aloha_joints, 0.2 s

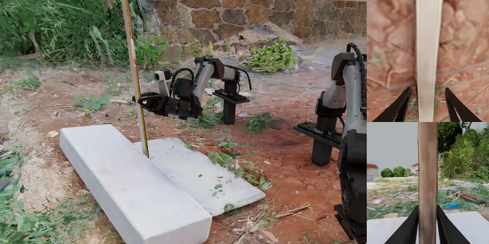R joints 39 167 129 59 27 -9, 606 95 284, 93 17 32, 18 -98 -2, 33. L joints 49 145 94 -43 -14 -109, 248 643 19, -22 12 -97, 39 92 3, 65. Camera 905 1028 550, -41 -85 -33, -90 44 0
[0.855, 2.523, 1.646, -0.748, -0.252, -1.894, 0.70, 0.682, 2.919, 2.250, 1.034, 0.471, -0.150, 0.36]

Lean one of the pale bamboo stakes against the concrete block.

[0.865, 2.533, 1.627, -0.718, -0.255, -1.877, 0.69, 0.678, 2.963, 2.276, 1.040, 0.461, -0.165, 0.00]
